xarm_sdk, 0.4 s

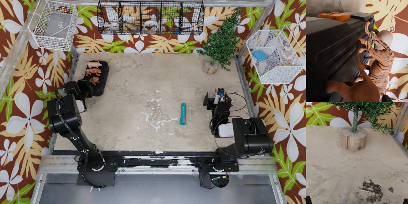R 355 -325 112, 96 -17 -22, -16 -98 10, 91. L 453 402 97, 93 -8 -36, 37 4 93, 45. Camera -170 25 980, 48 0 -88, 0 -100 0
right.set_servo_cartesian([355.3, -324.9, 111.6, 155.0, -75.9, 15.4])
right.set_gripper_position(850)
left.set_servo_cartesian([453.4, 402.3, 97.0, 111.4, 3.7, 86.5])
left.set_gripper_position(421)

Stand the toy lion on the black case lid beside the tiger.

right.set_servo_cartesian([355.3, -325.1, 111.8, 154.9, -75.9, 15.4])
left.set_servo_cartesian([410.9, 403.6, 120.7, 111.1, 3.3, 86.4])
left.set_gripper_position(426)
